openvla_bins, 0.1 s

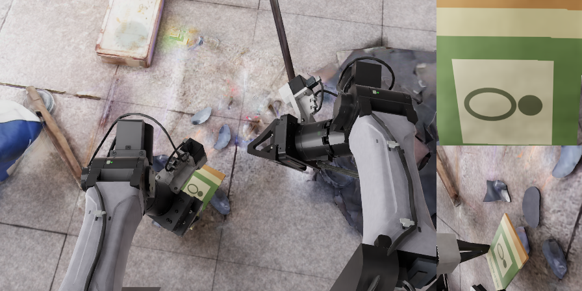R 72 8 691, -72 13 68, 69 27 67, 33. L -66 113 747, 36 28 89, 78 43 -45, 70. Camera 809, 0 -35 -94

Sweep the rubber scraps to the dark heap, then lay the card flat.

119 127 131 128 126 129 88 123 122 128 124 127 115 162
